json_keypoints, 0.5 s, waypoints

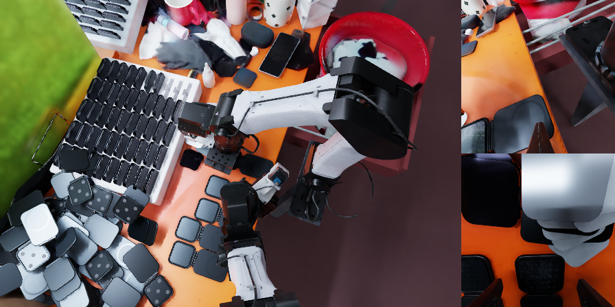R 237 -202 29, 4 0 -100, -3 -100 -1, 77. L 125 -178 33, -11 -84 -53, -93 28 -24, 0. Camera 146 7 770, 11 -28 -96, -93 -36 0
{"right": {"points": [233.0, -202.0, 149.3, 239.0, -152.9, 29.6, 235.7, -250.1, 29.1]}, "left": {"points": [138.7, -77.2, 97.3, 116.0, -174.9, 30.7, 134.6, -180.5, 35.6]}}

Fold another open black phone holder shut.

{"right": {"points": [234.5, -203.4, 150.3, 236.8, -153.6, 30.7, 232.7, -250.9, 29.8]}}
